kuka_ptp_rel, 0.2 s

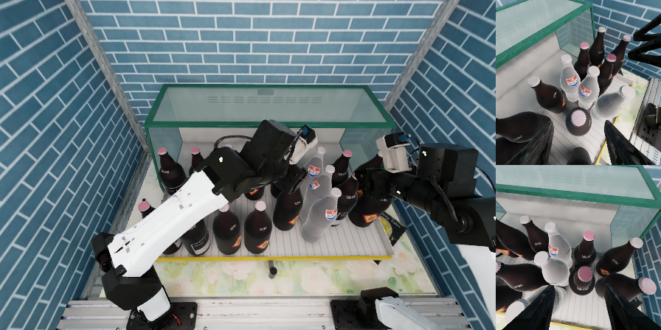R joints 8 59 82 -60 -1 -2, 275 -265 372, 81 12 -58, 16 -99 2, 59. L joints -53 99 117 -53 1 0, 282 -73 379, 49 -66 -57, -80 -59 0, 60. Camera -61 61 798, 65 -2 -76, -1 -100 1

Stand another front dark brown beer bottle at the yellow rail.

R: PTP_REL {A1 -0.46, A2 0.13, A3 -0.81, A4 0.94, A5 0.19, A6 0.23}
R: GRIP(59.4)
L: PTP_REL {A1 0.05, A2 0.15, A3 -0.16, A4 0.19, A5 0.14, A6 -0.10}
L: GRIP(60.3)
